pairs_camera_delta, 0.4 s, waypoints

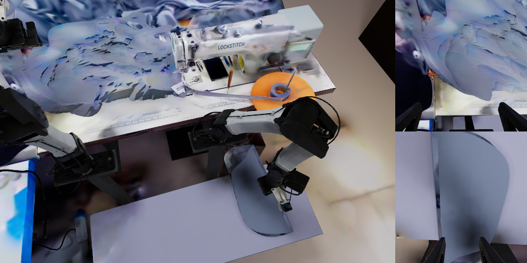R 292 240 996, 7 57 82, -94 30 -12, 42. L -503 -246 699, -12 -1 99, 97 -22 11, 95. Camera 1145, 0 -47 -88

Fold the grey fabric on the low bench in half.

R: position x=-4 y=-24 z=+6 rotation rx=+7.5 ry=-3.0 rz=+4.2 grip=+1 | L: position x=+0 y=+0 z=+0
